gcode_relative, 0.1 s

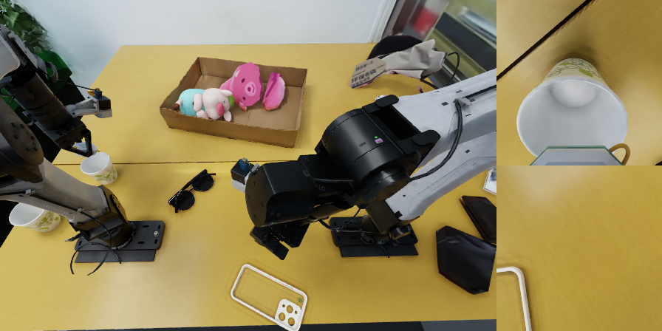R -26 -47 149, 18 31 -93, 83 -55 -2, 92. L 178 408 132, 0 0 -100, -62 -78 0, 44. Camera -198 3 551, 60 -1 -80, -2 -100 0

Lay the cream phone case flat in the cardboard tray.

T1 G91 G1 X-13.5 Y-3.6 Z-3.6 A-0.1 B-0.2 C1.5 S92.8
T2 G91 G1 X0.0 Y0.0 Z0.0 A0.0 B0.0 C0.0 S33.5
